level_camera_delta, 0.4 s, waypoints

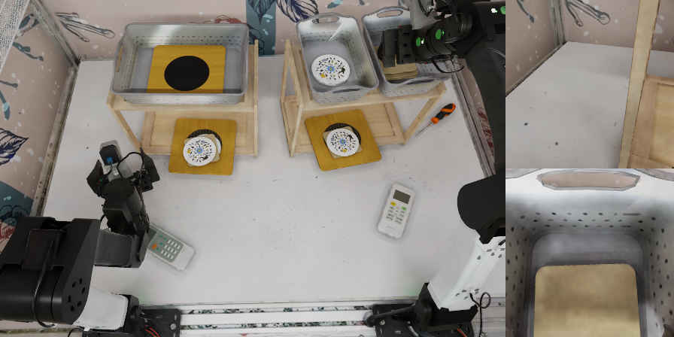R 308 545 536, -9 81 59, 99 0 14, 88. L -307 713 370, -36 21 91, 93 5 35, 93. Camera 808, 0 90 44, 100 0 0

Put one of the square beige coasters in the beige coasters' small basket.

R499437479521500503499 L500500500500500500500
